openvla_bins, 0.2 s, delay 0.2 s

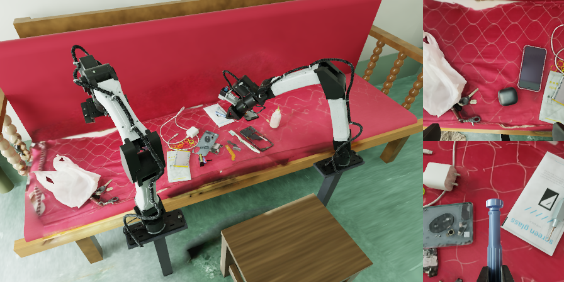R 78 -114 1306, -56 35 75, 49 -59 65, 11. L -345 -84 960, -21 32 93, 92 -26 30, 94. Camera 925, 0 -72 -69

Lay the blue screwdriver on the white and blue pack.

116 119 145 128 143 143 14 128 128 128 128 128 128 255
